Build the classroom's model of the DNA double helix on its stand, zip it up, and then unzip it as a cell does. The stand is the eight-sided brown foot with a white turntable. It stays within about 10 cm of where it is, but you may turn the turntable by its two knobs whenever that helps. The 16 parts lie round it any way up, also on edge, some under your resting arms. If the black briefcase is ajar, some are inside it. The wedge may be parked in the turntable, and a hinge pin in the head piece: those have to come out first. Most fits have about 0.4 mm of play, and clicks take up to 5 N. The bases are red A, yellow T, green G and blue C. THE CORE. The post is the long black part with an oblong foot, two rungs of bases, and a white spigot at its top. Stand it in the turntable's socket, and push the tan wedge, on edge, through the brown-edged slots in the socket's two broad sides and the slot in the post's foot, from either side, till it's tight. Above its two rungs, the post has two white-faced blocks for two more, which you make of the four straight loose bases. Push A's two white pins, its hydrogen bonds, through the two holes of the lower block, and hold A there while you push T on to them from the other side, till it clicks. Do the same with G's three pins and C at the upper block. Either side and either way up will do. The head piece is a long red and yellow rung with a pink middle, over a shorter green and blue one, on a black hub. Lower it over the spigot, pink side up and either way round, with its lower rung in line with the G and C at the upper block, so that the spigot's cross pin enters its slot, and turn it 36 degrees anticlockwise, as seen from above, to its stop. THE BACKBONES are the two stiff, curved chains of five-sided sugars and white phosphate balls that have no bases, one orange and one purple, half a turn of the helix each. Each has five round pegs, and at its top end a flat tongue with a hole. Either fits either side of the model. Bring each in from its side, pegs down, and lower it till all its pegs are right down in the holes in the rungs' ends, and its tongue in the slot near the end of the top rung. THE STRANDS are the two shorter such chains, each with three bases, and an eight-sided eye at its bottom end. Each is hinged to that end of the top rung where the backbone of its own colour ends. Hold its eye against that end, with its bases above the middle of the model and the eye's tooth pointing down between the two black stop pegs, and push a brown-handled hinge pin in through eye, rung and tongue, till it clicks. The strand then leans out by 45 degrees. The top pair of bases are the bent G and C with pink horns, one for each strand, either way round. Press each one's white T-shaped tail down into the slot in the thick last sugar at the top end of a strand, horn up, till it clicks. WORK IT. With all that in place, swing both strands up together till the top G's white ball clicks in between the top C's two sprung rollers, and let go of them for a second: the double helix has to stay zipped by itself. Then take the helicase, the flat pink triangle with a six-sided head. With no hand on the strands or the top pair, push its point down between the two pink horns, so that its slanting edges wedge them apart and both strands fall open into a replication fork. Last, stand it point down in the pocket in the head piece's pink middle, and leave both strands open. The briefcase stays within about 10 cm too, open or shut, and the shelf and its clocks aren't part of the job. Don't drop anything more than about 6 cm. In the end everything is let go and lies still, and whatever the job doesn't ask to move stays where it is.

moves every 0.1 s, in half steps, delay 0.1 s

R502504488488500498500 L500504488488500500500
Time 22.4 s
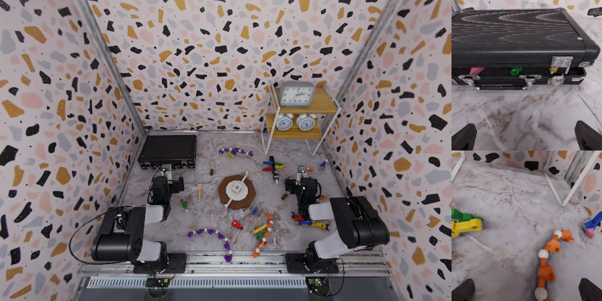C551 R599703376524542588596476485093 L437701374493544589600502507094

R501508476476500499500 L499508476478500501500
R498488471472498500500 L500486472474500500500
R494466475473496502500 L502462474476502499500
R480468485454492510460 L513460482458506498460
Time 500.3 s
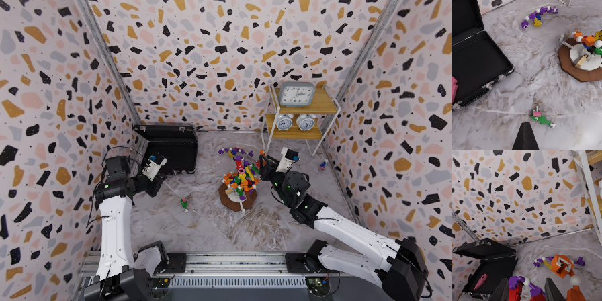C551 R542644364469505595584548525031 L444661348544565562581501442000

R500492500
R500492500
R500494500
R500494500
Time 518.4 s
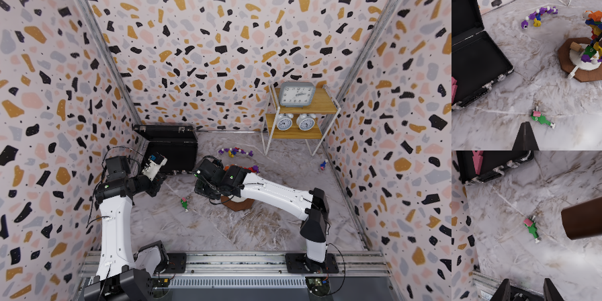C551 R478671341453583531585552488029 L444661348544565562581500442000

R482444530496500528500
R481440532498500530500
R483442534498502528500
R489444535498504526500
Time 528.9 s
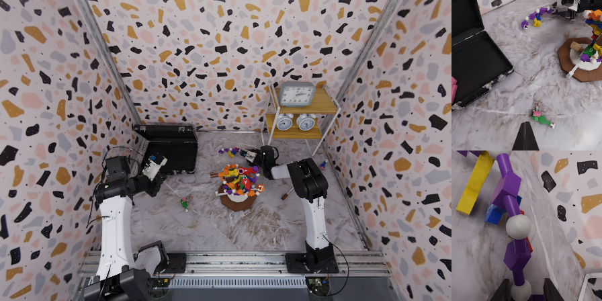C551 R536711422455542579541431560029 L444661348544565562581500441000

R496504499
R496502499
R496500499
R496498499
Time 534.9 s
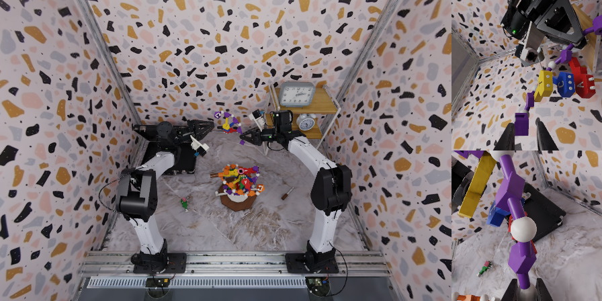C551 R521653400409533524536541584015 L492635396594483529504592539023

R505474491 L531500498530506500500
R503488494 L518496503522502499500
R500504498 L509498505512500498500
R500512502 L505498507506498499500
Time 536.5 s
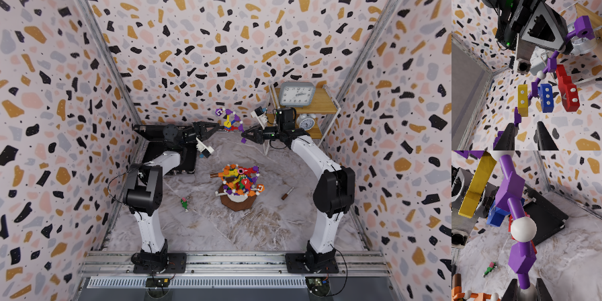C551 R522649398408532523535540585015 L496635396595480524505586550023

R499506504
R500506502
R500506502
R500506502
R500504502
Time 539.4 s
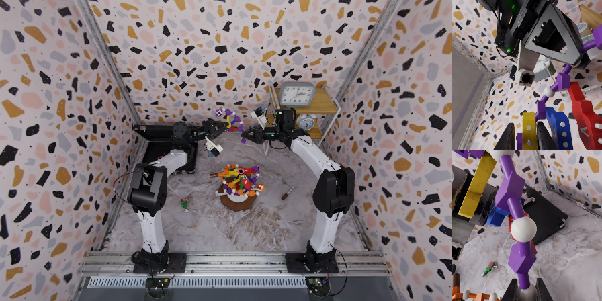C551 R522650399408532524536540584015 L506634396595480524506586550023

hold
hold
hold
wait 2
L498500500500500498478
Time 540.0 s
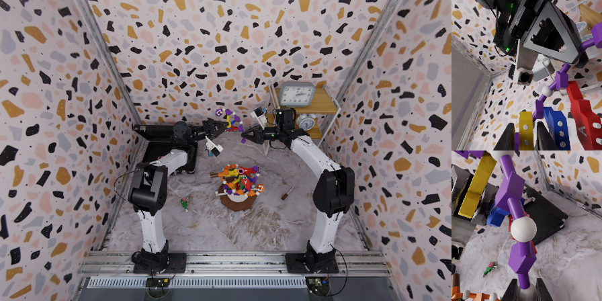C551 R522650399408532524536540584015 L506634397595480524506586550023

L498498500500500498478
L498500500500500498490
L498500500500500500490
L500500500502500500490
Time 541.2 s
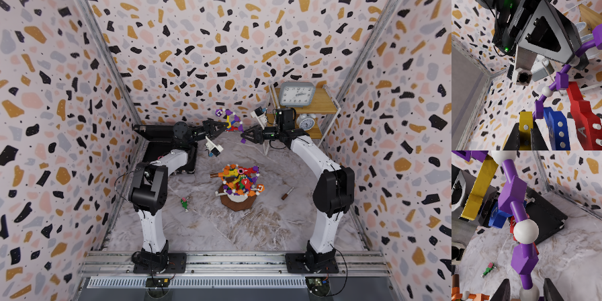C551 R522649399408531524536540584029 L506635397595480524506586550011

L499492496
L499492496
R515496496500502500500 L499492496
R527492494502506498500 L501494496
R536488491502506500500 L499494496
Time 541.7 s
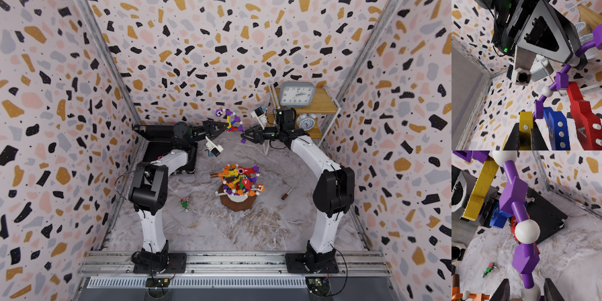C551 R523650399408532524537541584030 L506635397595480524506586550011

R538482485502506500500 L499494496
R541472480500512500500 L498494498
R547472481496516497500 L501494496
R546494472473530490500 L463506505479500503490
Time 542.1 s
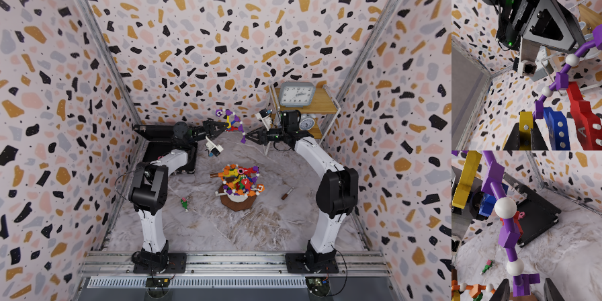C551 R528652399410533527540543581030 L506635397595480524506586550011

R545516470454540485500 L426518511459498506490
R547538454436552479500 L375526510440490508490
R553550443427560475500 L340528503434482509490
R561554428425564473500 L334534476428480506490
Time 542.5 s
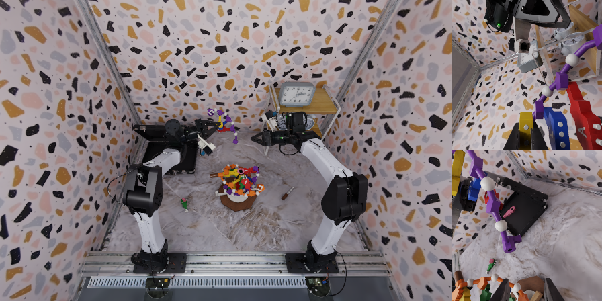C551 R535654395418546535557555561030 L493636400594486532501593537011

R566552419430566470500 L343542455427480502490
R570552407434566468500 L359556427424480495490
R575552404436568467500 L367562412423480489490
R580556408443570463500 L380564392422480481490
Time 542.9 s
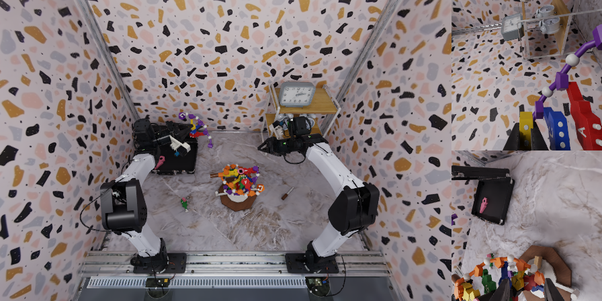C551 R545662385437568537577560519030 L465638395587499550497600506011

R583562415449570462500 L390562377423480475490
R585580431457572459500 L409562362423478463490
R585594444464574458500 L422560353422476452490
R586610452470576455500 L452564354427468447490
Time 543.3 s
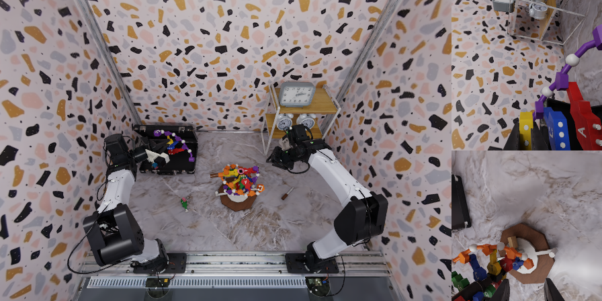C551 R556675373465588532586543473030 L441646375574511566512595471011

R589616454475576452500 L474562361433464446490
R589612446479568448500 L519564382446470452490
R587606442483562447500 L542560407459476460490
R575590442487548452500 L548562434466484467490
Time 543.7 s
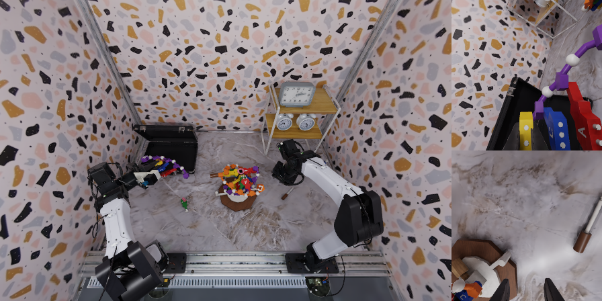C551 R566693364493597522580519444030 L439652356563515577534583456011

R565576443488536456500 L539556453472488472490
R553554455493526463500 L524538477479494477490
R546540460494520469500 L514526490484498482490
R534520475497512475500 L506514499490500486490
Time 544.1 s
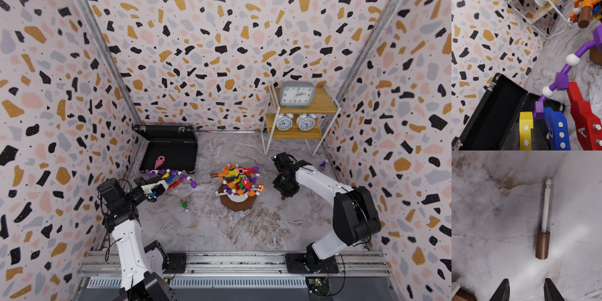C551 R574705356513598514571501430030 L444658348558517580545575451011

R524510485501506482500 L506512501493502491490
R518502490500502486500 L506512499495504493490
R516502490500502488500 L507514497495504493490
R516500490500500488500 L507512497495504493490
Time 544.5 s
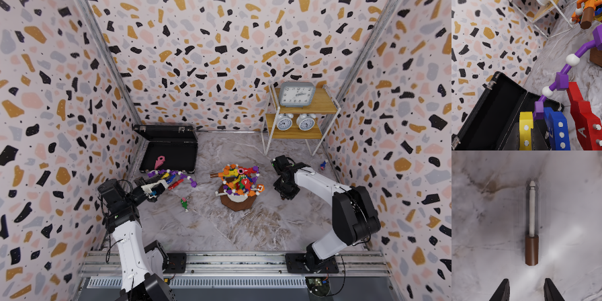C551 R576707354517598513568498427030 L444659349558517580547573450011

R516500490500500488500 L507506497497504495490
R512500490497500490500 L507500497
R509500491499500494500 L505498497
R507498493 L505498497
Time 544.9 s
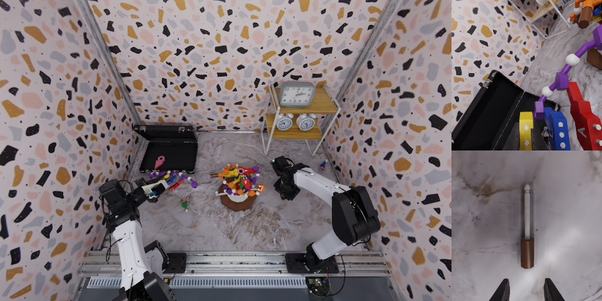C551 R577707354521597514568495427030 L444660349558517579548571449011

R505500495 L502498498
R501498496
R500496498
hold
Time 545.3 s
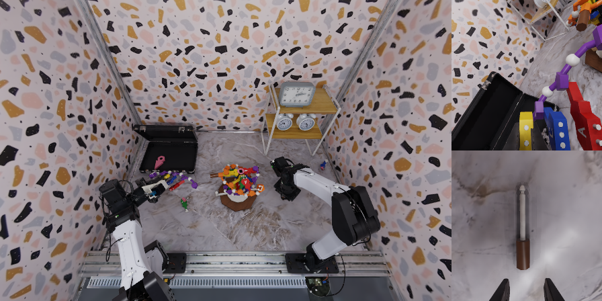C551 R578707353523597513568494427030 L445660348559517579548571448011

hold
hold
hold
hold
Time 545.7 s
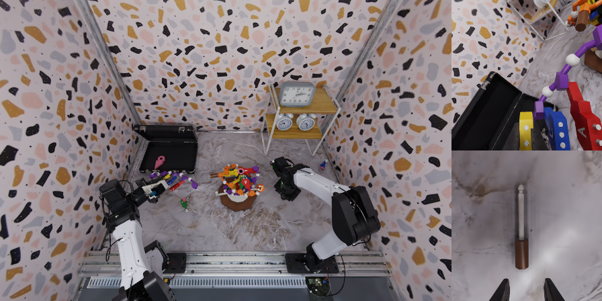C551 R578707353523597513568494427030 L445660348560517578548570448011

hold
hold
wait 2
R496516514506500503500
R493528523509498505500
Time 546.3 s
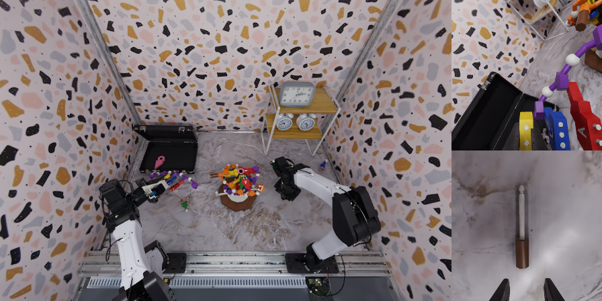C551 R578707353522597513568494427030 L445660348559517579548571448011

R492534527513498508500
R493534523509498507500
R495534518505498505500
R498532514
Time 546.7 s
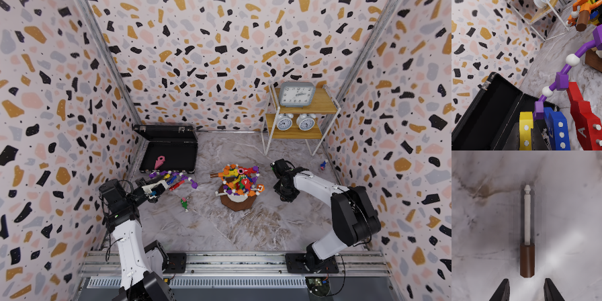C551 R577711354521596517568498427030 L445660348559517579548571448011

R501534508
R501532506498500502500
R503530505
R503528505
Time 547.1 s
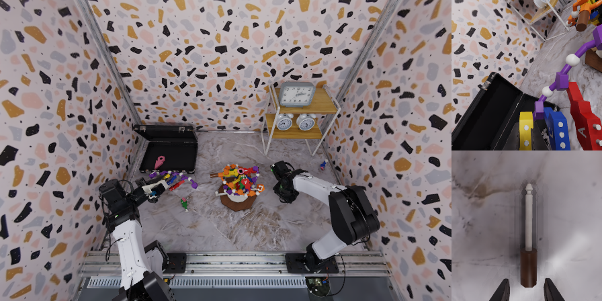C551 R578714355520596518568499427030 L445660348559517579548571448011

R504528501496500501500
R502522502
R499518504
R499516504
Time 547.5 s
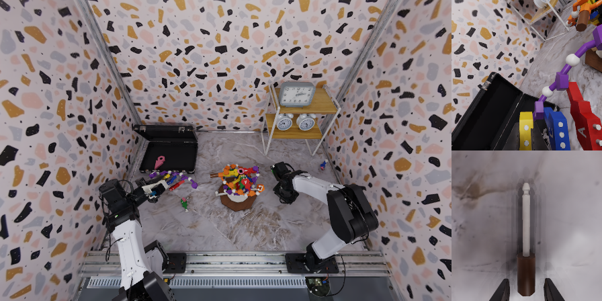C551 R578716354521596517568499427030 L445660348559517579548571448011

R499514504
R499514504
R500512502
R498506502
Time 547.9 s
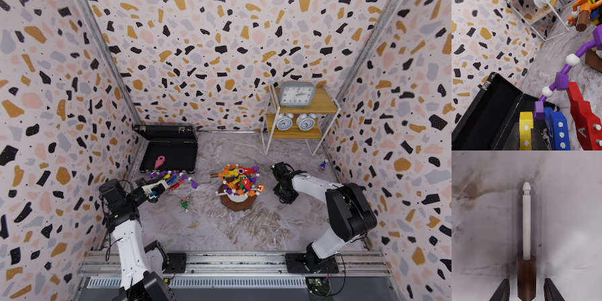C551 R578717354520597516568498427030 L445660348559517579548571448011

hold
hold
hold
hold
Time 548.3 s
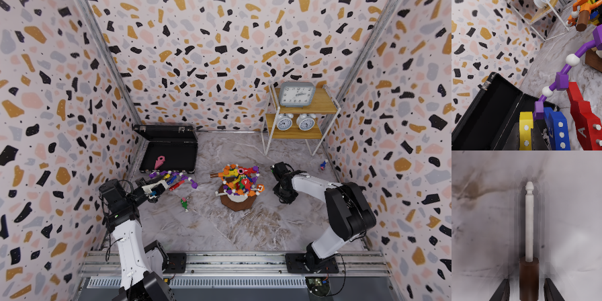C551 R578717355520597517568499427030 L445660348559517579548571448011

R500502498500500500470
R500500498500500500470
R500500500500500500486
R500500498500500500486
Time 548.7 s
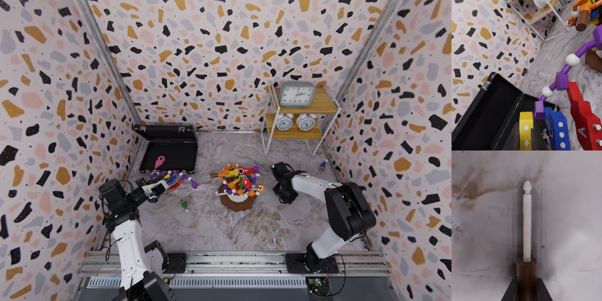C551 R578717355520597517568499427015 L445660348559517579548571448011

R500500498500500500486
R503486490496500499490
R507472483492500497490
R506458487494500497490
R503442496498502500490
R496432512506500503490
R495428520510500503490
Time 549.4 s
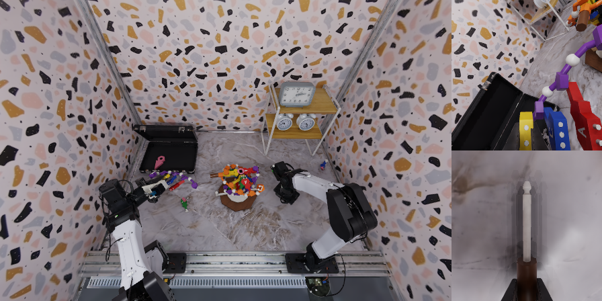C551 R579714353521597513568495427015 L445660348559517579548571448011

R496446512508500503490
R499462506
R502476502
R499478504
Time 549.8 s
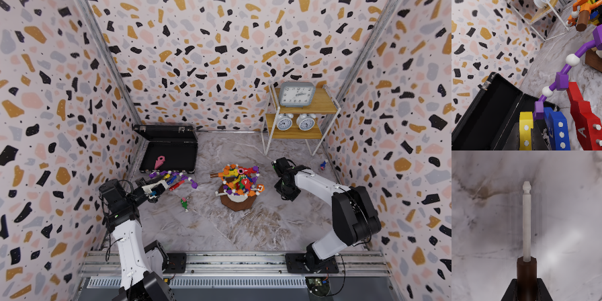C551 R578709354520597515569497427015 L445660348559517579548571448011

R499478508
R499478508
R499478510
R499484508
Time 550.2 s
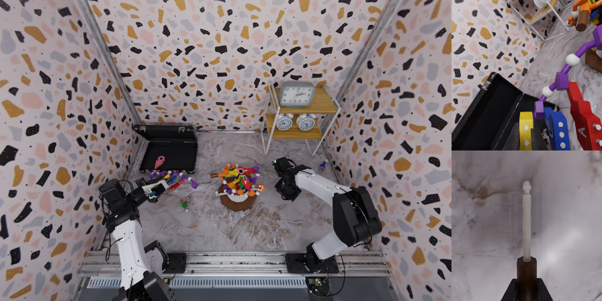C551 R578708354520597515568497427015 L445660348559517579548571448011

R499494504
hold
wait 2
R517504492500534500490
R535506485500568502490
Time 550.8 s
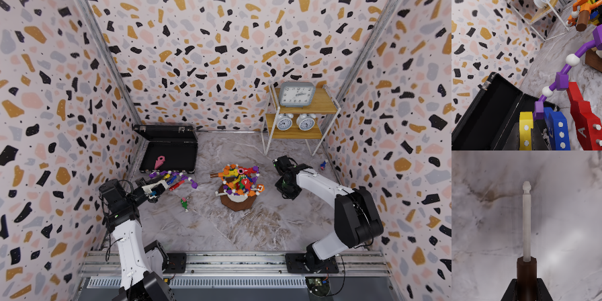C551 R578706355519597516568499426015 L445660348559517579548571448011

R547510485500586500490
R552514487500590500490
R543520494500574498490
R539520498501560496490
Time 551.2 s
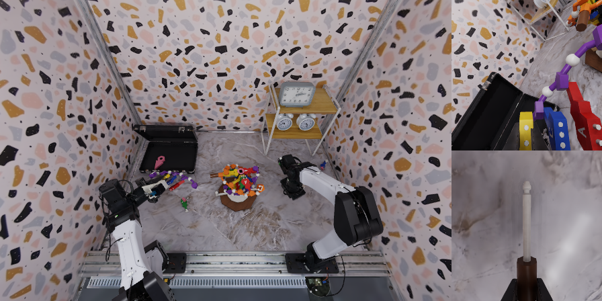C551 R585707354522597510537501407015 L445660348559517579548571448011

R525534497499536496490
R515548494497518495490
R509544495497508493490
R507536493497506493490
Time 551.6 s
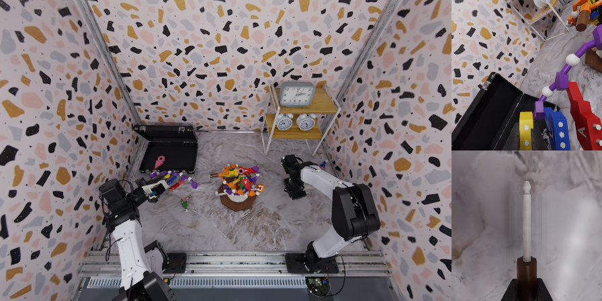C551 R588710354523597506520501402015 L445660348559517579548571448011

R507522495499504494490
R507518495499504494490
R507518491497502493490
R508516489495502493490
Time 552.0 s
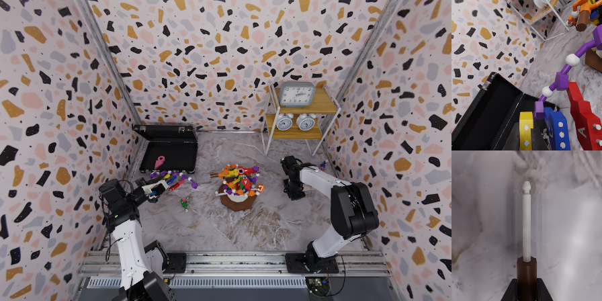C551 R588712354523597506519502402015 L445660348559517579548571448011

R507514491495502495490
R505510495
R503504496
hold
